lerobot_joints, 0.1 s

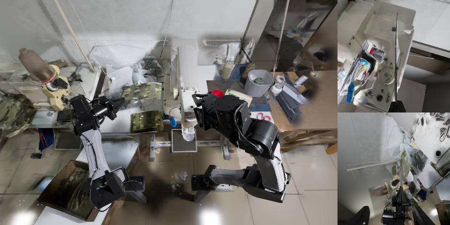R joints 53 61 118 -81 23 103, 166 -116 488, 81 44 -39, -36 -13 -92, 55. L joints 25 61 61 -28 68 -79, 303 200 339, 69 -70 -19, 31 5 95, 3. Camera -192 -28 985, 54 1 -84, -1 -100 -3
{"right_j1.pos": 53.3, "right_j2.pos": 61.0, "right_j3.pos": 117.9, "right_j4.pos": -80.7, "right_j5.pos": 23.4, "right_j6.pos": 102.8, "right_grip.pos": 60, "left_j1.pos": 24.6, "left_j2.pos": 61.3, "left_j3.pos": 61.5, "left_j4.pos": -27.6, "left_j5.pos": 68.1, "left_j6.pos": -78.8, "left_grip.pos": 3}

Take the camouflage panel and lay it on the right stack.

{"right_j1.pos": 59.6, "right_j2.pos": 64.8, "right_j3.pos": 119.3, "right_j4.pos": -79.5, "right_j5.pos": 33.2, "right_j6.pos": 106.0, "right_grip.pos": 60, "left_j1.pos": 21.9, "left_j2.pos": 60.0, "left_j3.pos": 68.6, "left_j4.pos": -25.6, "left_j5.pos": 68.5, "left_j6.pos": -88.6, "left_grip.pos": 0}
